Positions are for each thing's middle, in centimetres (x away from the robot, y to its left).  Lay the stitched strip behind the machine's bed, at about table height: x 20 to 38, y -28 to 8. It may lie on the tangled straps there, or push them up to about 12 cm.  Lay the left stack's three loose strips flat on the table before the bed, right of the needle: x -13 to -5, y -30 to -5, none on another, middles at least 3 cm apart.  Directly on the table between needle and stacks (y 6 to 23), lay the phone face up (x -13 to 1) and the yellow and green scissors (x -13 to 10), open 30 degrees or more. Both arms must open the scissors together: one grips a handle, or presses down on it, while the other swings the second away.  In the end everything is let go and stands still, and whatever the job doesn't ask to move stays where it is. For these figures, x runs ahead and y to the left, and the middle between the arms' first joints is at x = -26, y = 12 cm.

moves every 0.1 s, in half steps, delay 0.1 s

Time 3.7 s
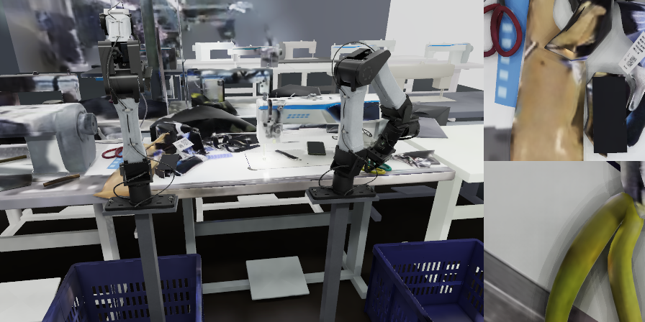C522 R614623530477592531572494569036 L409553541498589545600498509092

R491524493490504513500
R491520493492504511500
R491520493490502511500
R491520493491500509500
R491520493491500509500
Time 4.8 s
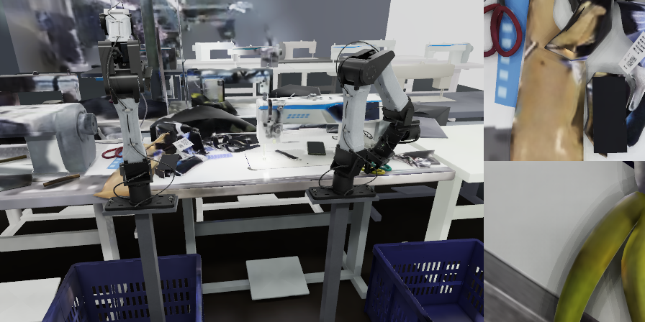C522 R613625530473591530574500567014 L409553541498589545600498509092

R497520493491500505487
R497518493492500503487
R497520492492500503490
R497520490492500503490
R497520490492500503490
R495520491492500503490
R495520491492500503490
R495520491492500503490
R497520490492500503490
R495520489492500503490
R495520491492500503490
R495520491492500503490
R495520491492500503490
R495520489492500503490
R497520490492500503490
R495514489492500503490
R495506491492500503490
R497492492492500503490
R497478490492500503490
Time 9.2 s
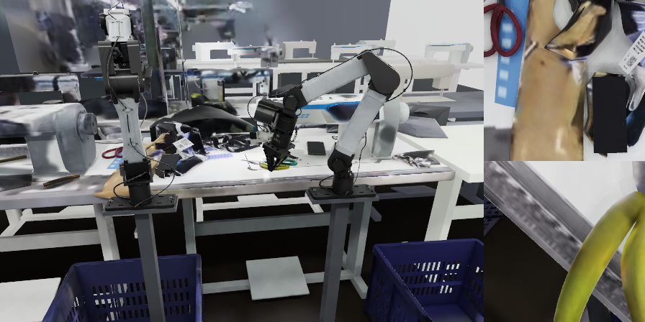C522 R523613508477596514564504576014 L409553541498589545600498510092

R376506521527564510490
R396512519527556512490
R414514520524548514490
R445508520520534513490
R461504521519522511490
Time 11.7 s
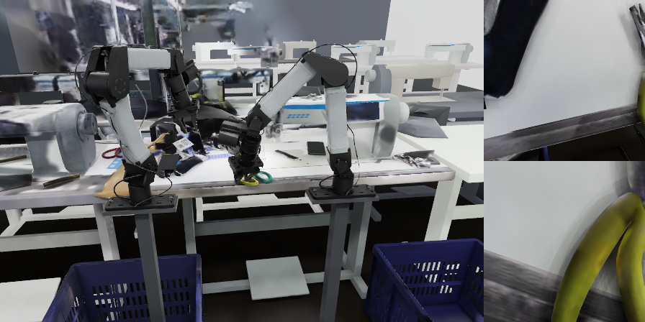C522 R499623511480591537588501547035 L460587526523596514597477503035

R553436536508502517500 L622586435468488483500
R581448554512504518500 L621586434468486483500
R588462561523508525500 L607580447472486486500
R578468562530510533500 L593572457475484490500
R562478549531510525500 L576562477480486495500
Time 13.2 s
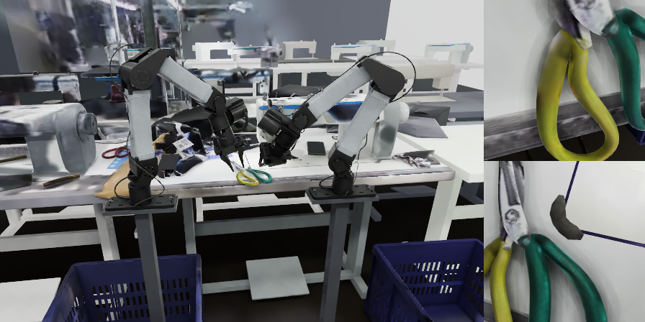C522 R520614522462576553590515542035 L498615515534594497593466516035

R498494502 L508496501
R498494502 L504498499
R496494499
R496494499
R494494499
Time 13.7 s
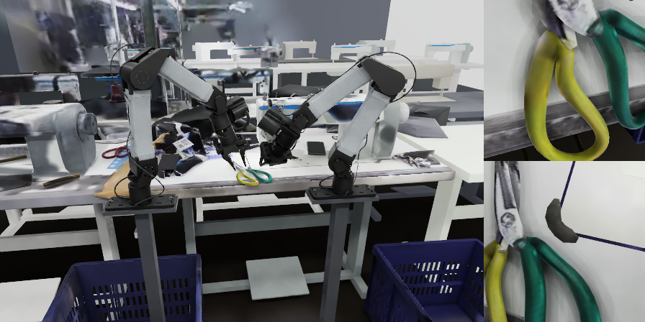C522 R520614523463575554590514542035 L499614515535593497592465516035

R494494501
R494494501
R494494501
R494496499
R496498499
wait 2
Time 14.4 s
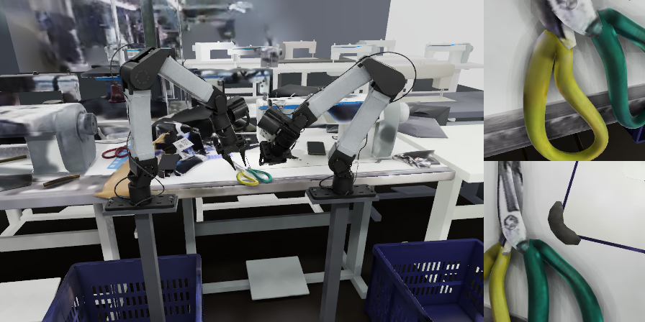C522 R520613523462575554590515542035 L499614515536593497592465516035

R501510504499494494500 L500512502497498504500
R507522509498490486500 L498524502495494505500
R511542510495486475500 L494538499493492509500
R513556506492480469500 L491546495490492513500
R510550499492482475500 L485544492490494515500
R507540493493486481500 L485538492492496513500
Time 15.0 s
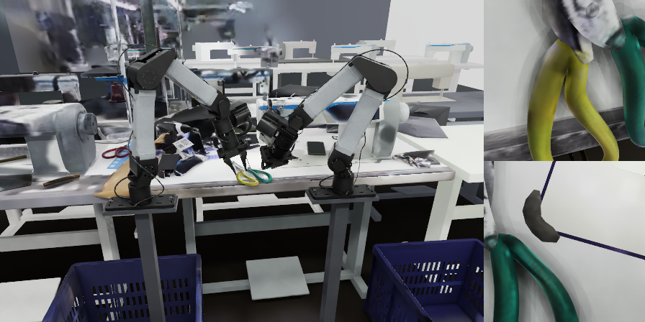C522 R523619525471580552589504545035 L499619515532595494593470520035

R506534489492490487500 L487530494495498509500
R505534491492494487500 L487528494495500509500
R505528493493496489500 L487526494495500509500
R505524493493496491500 L489522494497500508500
R501516494495498495500 L491516495497500506500
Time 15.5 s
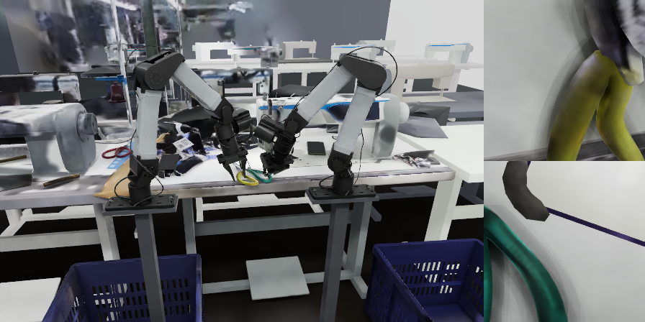C522 R525624525477584549588496548035 L498624514527596491594475522035

R501514494 L489516494497500506500
R503514494 L489516494497500506500
R503514492 L489516494497500506500
R503514492 L489516494497500506500
R505514493 L489516494497500506500
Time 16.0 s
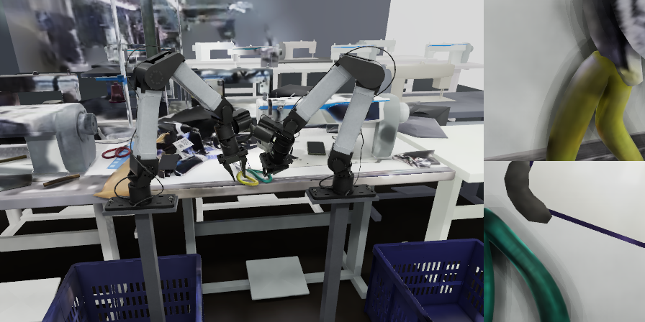C522 R524624525477584549588496548035 L498624514527596491594475522035

R505514493 L489516494497500506500
R507514493 L489514494497500506500
R507512493 L489516494497500506500
R507512493 L489514494497500506500
R507512493 L489514494497500506500
R507512493 L489516494497500506500
R509512495 L489514494497500506500
R507512495496498497470 L489514494497500506472
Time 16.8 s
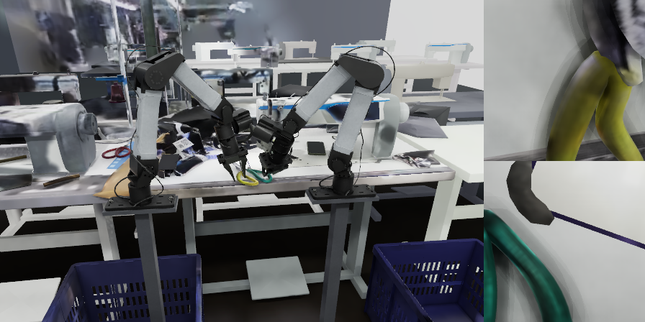C522 R524624525477584549588496548035 L498624514527596491594475522035

R509512495496498497470 L489514494497500506472
R515512496499500494489 L490512497499500504488
R515512496499500494490 L490510497499500504493
R515510496499500494490 L491510495499500504493
R515510496499500494490 L491510495499500504493
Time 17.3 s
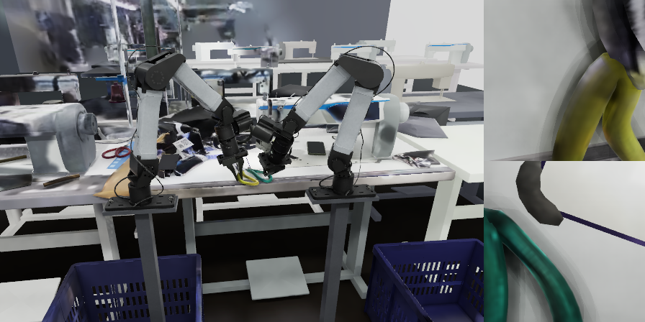C522 R523624525475585547587499549016 L498625514526596490595476522014

R515510496 L486504496499508504490
R512510498 L480498495499516504490
R512510498 L472496498499528504490
R512510498 L468494499500538502490
R512510498 L465494501500542502490
R512510498 L467494503502544502490
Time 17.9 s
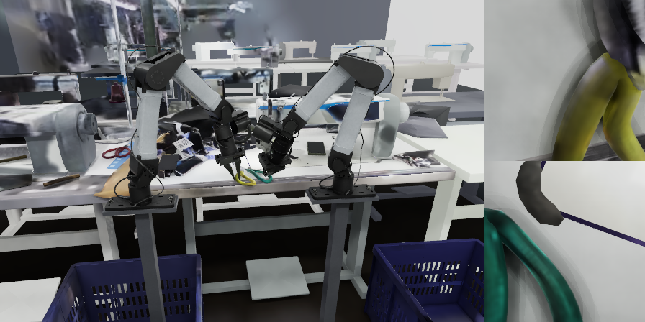C522 R523624525475585547587498549016 L496625514525596487596476512014

R512510498 L467494505502544502490
R512510498 L469492508502544500490
R512510498 L470492510502544500490
R512510498 L470492512502542500490
R512510498 L472492514504542501490
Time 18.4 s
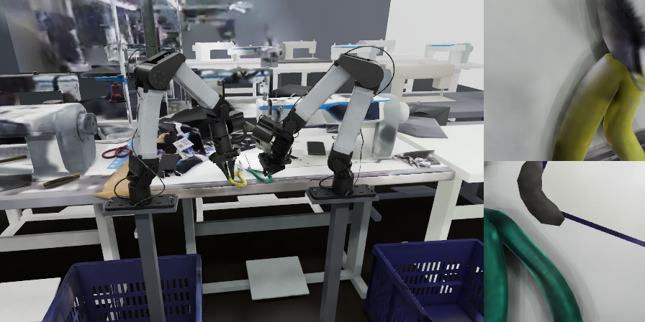C522 R522624525475585547587498549016 L490625515521596480596476489014

R512510498 L472492514504544501490
R512510498 L473492516504540501490
R512510498 L477490517504538501490
R512510498 L484492512504528501490
R512510498 L489492508504518501490
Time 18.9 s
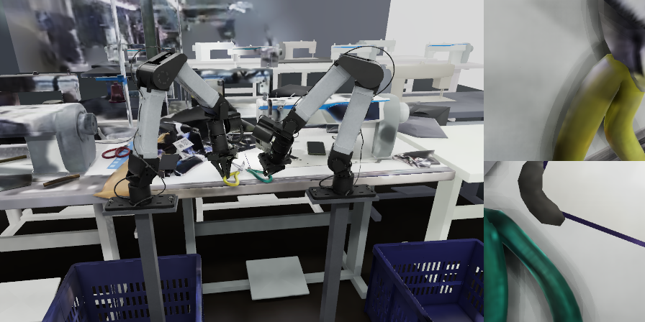C522 R522624525475585547587498550016 L486625517517595475592476468014

R512510498 L493490507504512501490
R512510498 L493490507504508501490
R512510498 L495490507504506501490
R512510498 L495490507504506501490
R512510498 L495492507504506501490
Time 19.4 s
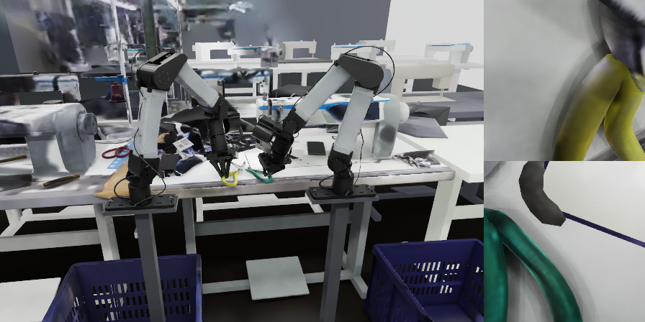C522 R522624525475585547587498550016 L485625518516595475590476465014

R512510498 L497492506
R514510498 L499492506
R514510498 L501492506
R514510498 L501494504
R514510498 L503494505
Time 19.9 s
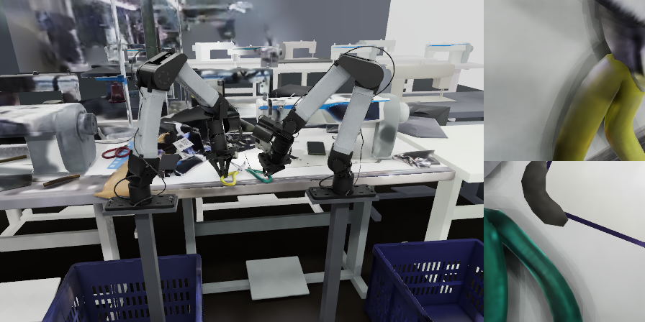C522 R522624525474584547586498550016 L484625518515596475589476462014

R514510498 L503494505
R514510498 L503494505
R514510498 L503494505
R514510498 L503494505
R514510498 L503494505
R514510498 L503496505
R514510498 L504496503
R514510498 L504496503
R514510498 L504496503
R514510498 L502496502
R514510498 L502496502
R514510498 L502496502
R514510498 L502496502
R514510498 L502498502
R514510498
R514510498
R514510498499502496522 L502498500500498498523
R514510498499502496522 L502498500500498500523
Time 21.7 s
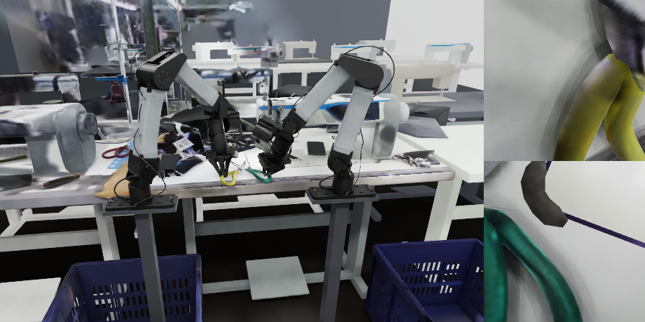C522 R522624525475584547587498550019 L484624518514596476590477462017

R513510496499502496515 L501500496498498500516
R500500500500500500500 L500500500500500500500
L500500500
hold
hold
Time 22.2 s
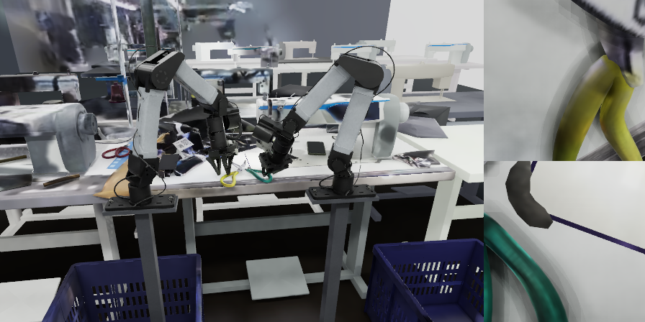C522 R524624526477584549587495549037 L484622520514597479590478461036

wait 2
R494490499501500506500 L504488501503500496500
R490478501503500510500 L506476503507500493500
R486456502505502521500 L505454511512498490500
R479436503507504533500 L502440514514494488500
R486424498508520554463 L468434528511484495500
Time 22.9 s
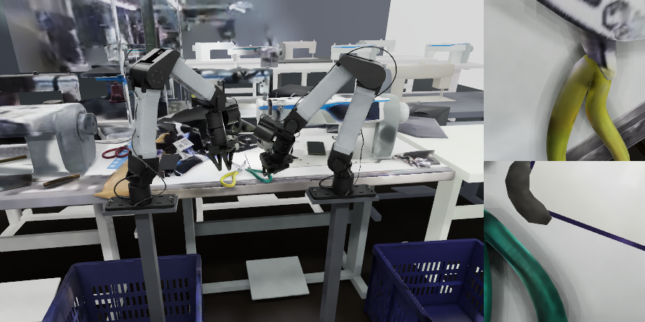C522 R524623525475583549587497549037 L485617521519597484589476460036

R501428490507538566463 L436434539508474503500
R526446500499562579487 L393444555508466511500
R542454516493580588500 L370452560510462516500
R556464544489594589500 L355462556509464520500
R557466565485600591500 L349466553509468521500
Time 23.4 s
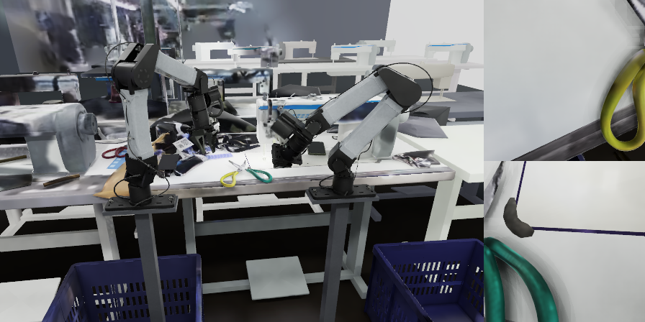C522 R530616524461572558592532523000 L468604529517598493596481479036

R562468586483602589500 L346470547511470522500
R561470594484598587500 L344470542511472522500
R557474593482586582500 L356472532509476521500
R550478588482576580500 L367474525509480520500
R537486580485556577500 L403482516506488515500
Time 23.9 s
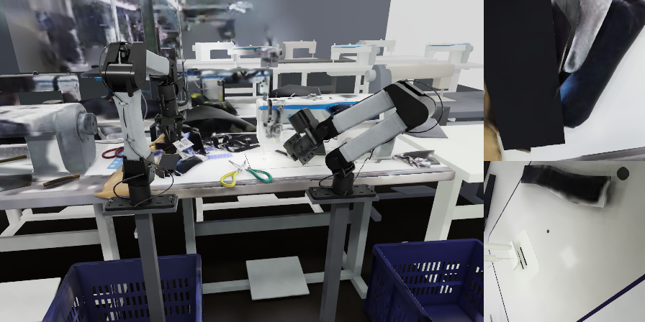C522 R546613543473559576558573464000 L437597538506600503600494505036

R525488578488542573500 L430488508502494512500
R511494564496518558500 L465496503499500508500
R496494554502500543500 L480500499
R487498536507484523500 L490502499
R481496532512476512500 L490504499
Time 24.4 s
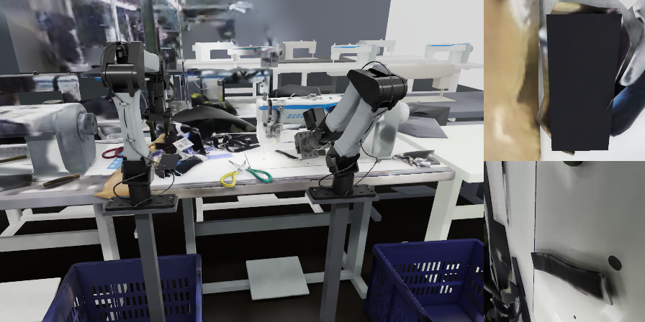C522 R554615558473554580518584449000 L427594540500600506599499511036

R478496527514476504500 L492504499
R476498527512478500500 L492504499
R474496529510484499500 L494504499
R475492537510490499500 L496504499
R475484547514494502500 L498504500
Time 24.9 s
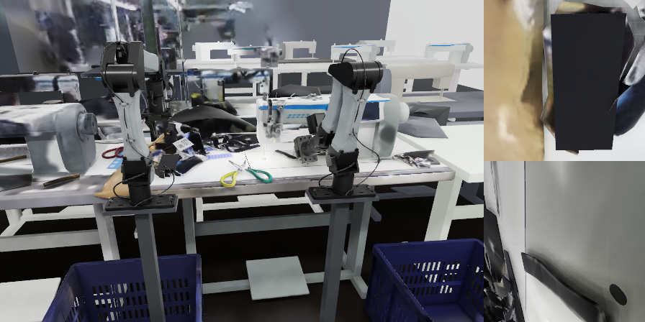C522 R552621562464554576522584451000 L426594540499600506599500510036

R474472557518498505500 L498504500
R474468553518498505500 L500504500
R475466547516498504500 L500504500
R480462542516498504500
R481460536516498504500
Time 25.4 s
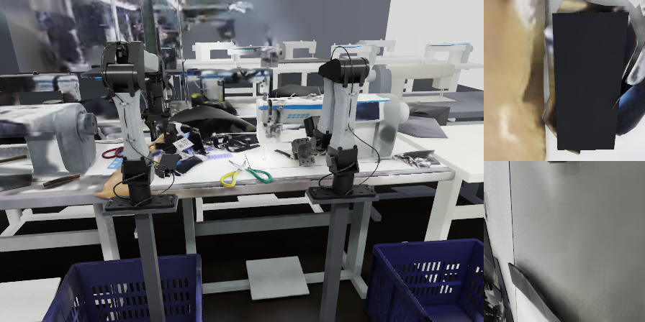C522 R550624566463554576522584451000 L426594540499600505600500510036

R482460530516498504500
R484460530516498504500
R484460530516498504500
R482460530516498504500
R484466524514498504500
R490478513508498501500
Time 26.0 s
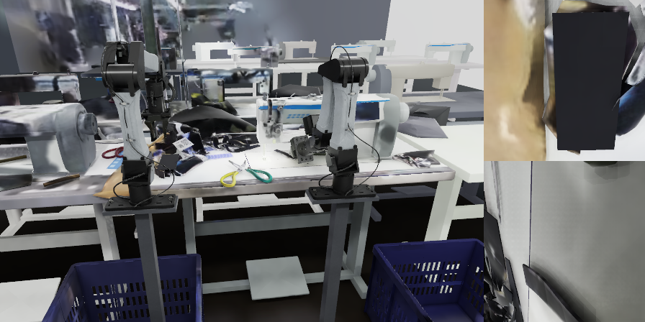C522 R549621569462550578521586454000 L426594540499600505600500510036

R495488505
R495490503
R497492504
R502492502
R502498500
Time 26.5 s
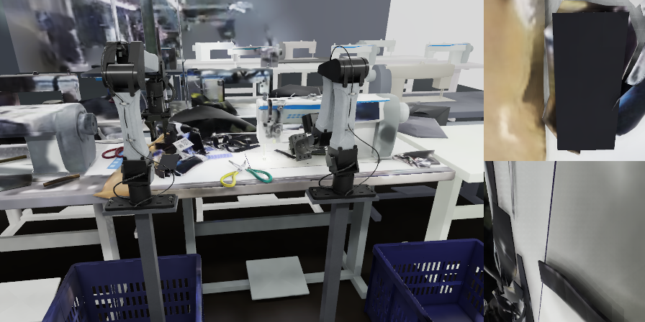C522 R548619570461548579521588457000 L426594540499600505600500510036

hold
hold
hold
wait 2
R502508498
R503512496496502499500
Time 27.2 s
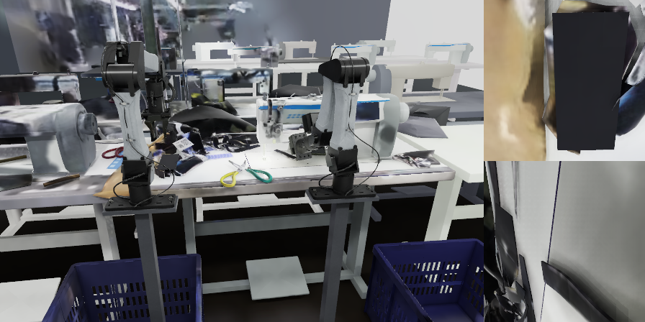C522 R548619570462548579521588457000 L426594540499600505600500510036

R503524492492500499500
R506534489488500496500
R506544487486500496500
R506544487484500496500
R506540487486500496500
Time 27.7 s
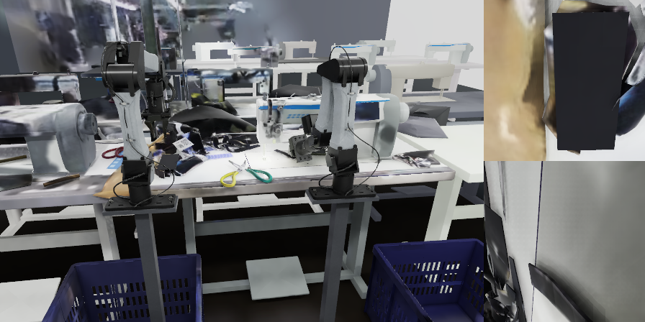C522 R548622569462551577523586454000 L426594540499600505600500510036

R505530491490500499500
R505524493492500499500
R505522493492500499500
R505522491492500499500
R505522491492500499500
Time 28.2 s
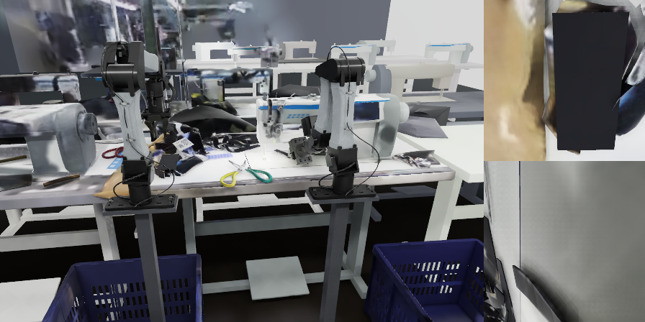C522 R548624569463553576523585452000 L426594540499600505600500510036

R503522490492500499500
R505522491492500499500
R503520490492500499500
R504520488492500499500
R502520488492500499500
R504520486492500499500
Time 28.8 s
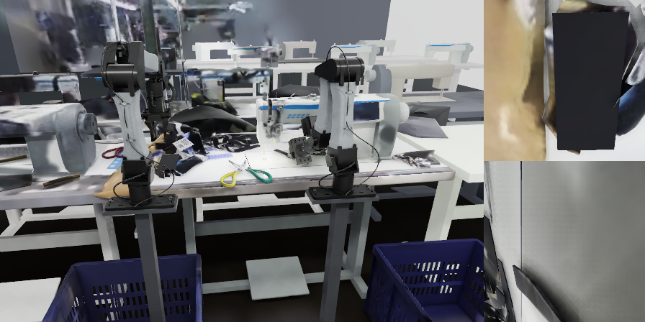C522 R548624569463552577523585453000 L426594540499600505600500510036

R504520486492500499500
R504520486492500499500
R504520486490500499500
R504516486492500499500
R504516488492500499500
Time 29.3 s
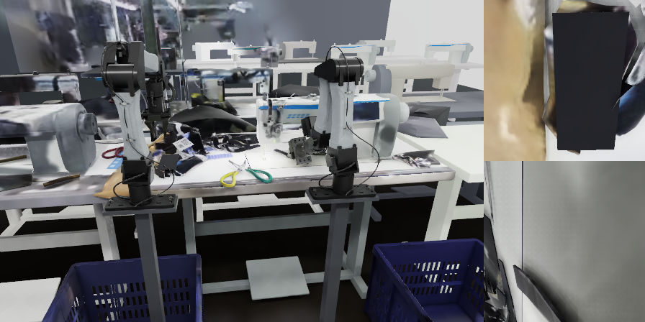C522 R548624570462552577523585453000 L426594540499600505600500510036

R504516486492500499500
R504516486492500499500
R504516486492500499500
R504516486492500499500
R504516486492500499500
R504516486492500499500
R504516486492500499500
R504516486492500499500
R508518483494500499500
R513520480
R523522465488500496500
R533524454483500493500
R542520445479500491500
R545520442479502489500
R543520439479502489500
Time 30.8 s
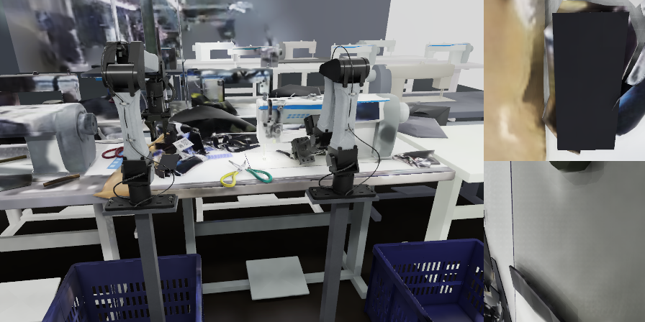C522 R551624566463556574525583449000 L426594540499600505600500510036

R543520441479502489500
R543520441479500489500
R542520443481500489500
R542520443481500489500
R542520443481500489500
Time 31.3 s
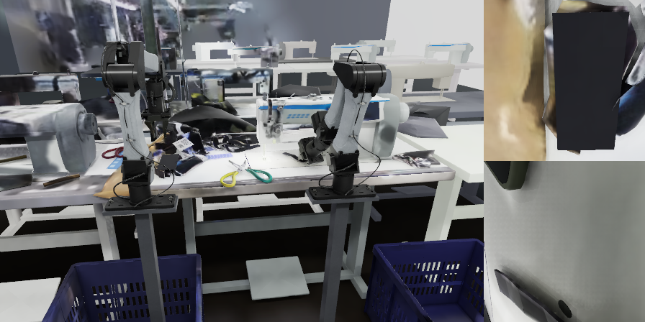C522 R558624558466567566529574440000 L426594540499600505600500510036

R542520443481502489500
R542518447482502487500
R542518447482502487500
R543516452484502488500
R538514459486500488500
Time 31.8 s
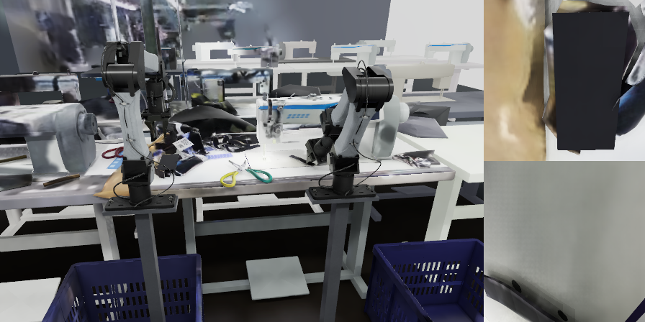C522 R564624550469575558532566432000 L426594540499600505600500510036

R533514464488500488500
R525502481499502490500
R521488495509502491500
R517470508520502491500
R516454516530500490500
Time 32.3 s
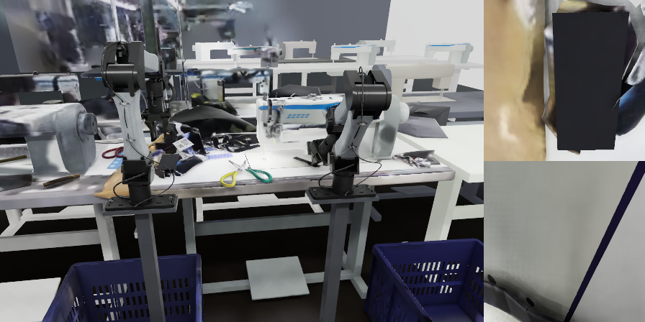C522 R568624545471579554535561429000 L426594540499600505600500510036

R516450512535482483540
R519460497532466476540
R517470482533448468524
R509466479538434463500
R501466480542426460500
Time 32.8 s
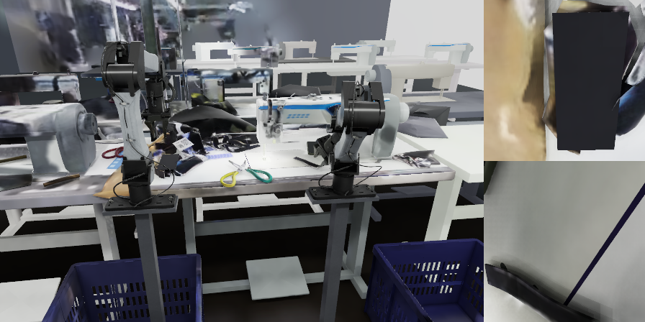C522 R572619542472576559551564442041 L426594540499600505600500510036

R497466481547422456500
R493466491549418454500
R493470495551416453500
R493472503551414451500
R497472508552414449500
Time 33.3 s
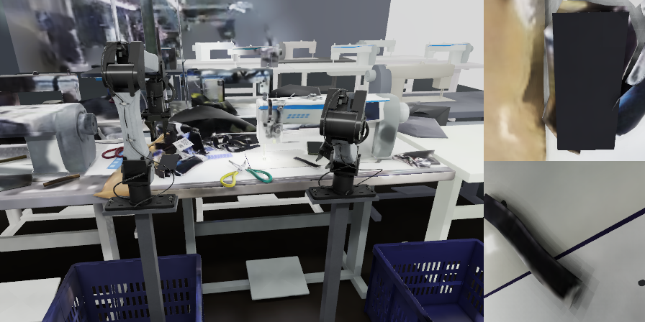C522 R573619536463573557582555482041 L426594540499600505600500510036

R498472516554414447500
R503468523558412446500
R506466529560412446500
R509464534560412448500
R509464534555426457500
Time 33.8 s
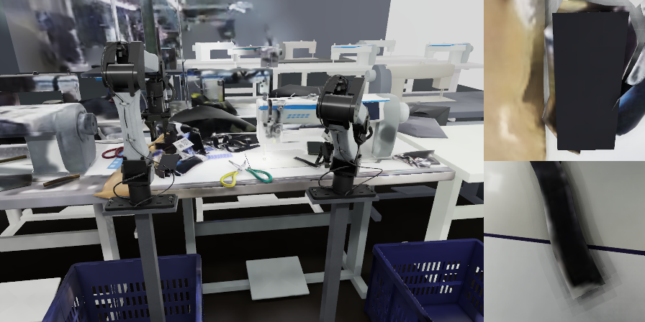C522 R572620534455573550588529537041 L426594540499600505600500510036

R511466534550442465500
R508468529540464477500
R508468527530478486500
R508468527523490491500
R508468527521496495500
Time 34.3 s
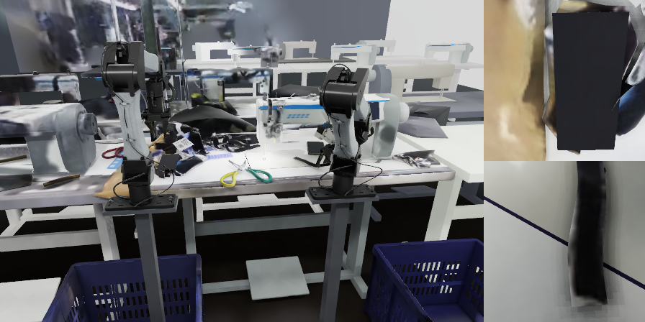C522 R572619535451573547575509565041 L426594540499600505600500510036

R506472525519498497500
R506472525519498497500
R505474521514500498500
R504482515510500499500
R503490508
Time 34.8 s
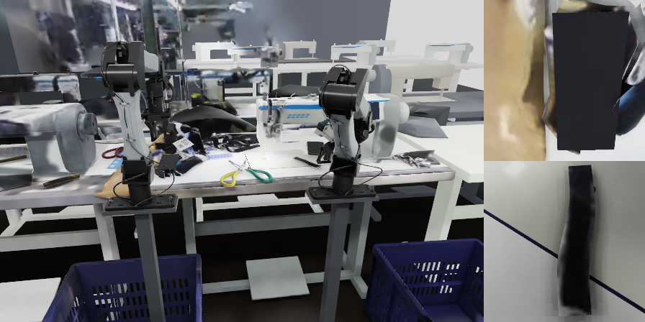C522 R573616538451571551574503567041 L426594540499600505600500510036

R502498502
hold
hold
hold
R497508504
R495516509
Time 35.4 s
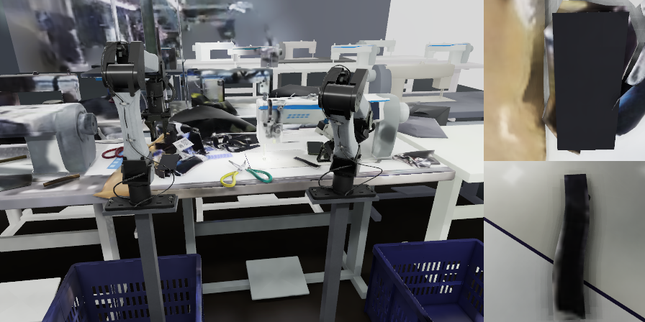C522 R573615539451569553574501567041 L426594540499600505600500510036

R486534510496498501500
R477552503487498506500
R474566486481500507500
R477566477479502507500
R484558473481504505500
